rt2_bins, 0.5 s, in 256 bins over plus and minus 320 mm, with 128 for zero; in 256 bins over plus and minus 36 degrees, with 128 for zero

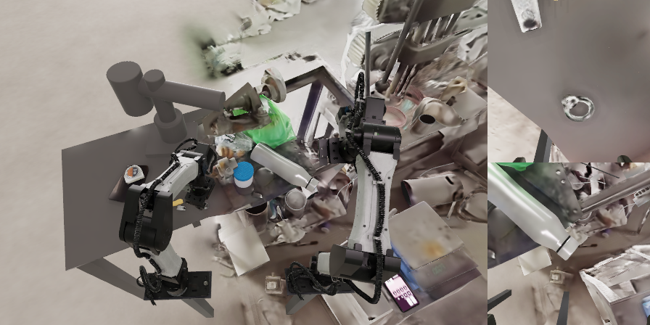R 272 -265 312, 49 2 -87, 1 -100 -1, 94. L 267 151 64, -1 0 -100, 94 -35 -1, 56. Camera -179 1 950, 56 0 -83, -3 -100 -2

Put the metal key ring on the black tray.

0 128 128 128 128 128 128 0 132 128 123 127 123 168 103
